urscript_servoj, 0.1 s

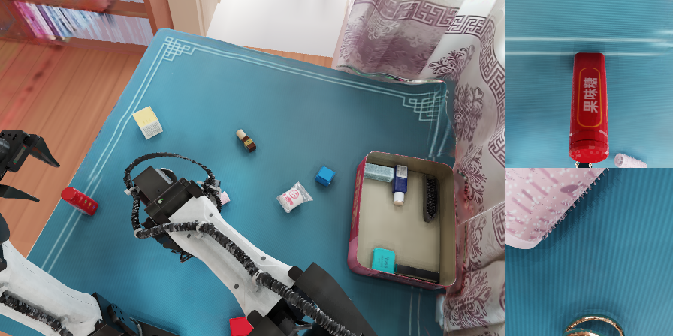R joints 63 130 102 -61 0 58, 198 158 21, 0 0 -100, 8 -100 0, 31. L joints 55 113 97 -92 13 -34, 203 456 132, 1 -37 -93, 100 2 1, 67. Camera 94 18 699, 40 13 -91, 30 -95 0
servoj([1.0955, 2.2730, 1.7724, -1.0680, -0.0010, 1.0131]) # right
rq_move(170) # right
servoj([0.9609, 1.9690, 1.6860, -1.6005, 0.2277, -0.5918]) # left
rq_move(72) # left

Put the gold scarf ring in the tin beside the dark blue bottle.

servoj([1.0917, 2.2319, 1.8488, -1.1869, -0.0010, 1.0093]) # right
rq_move(217) # right
rq_move(70) # left
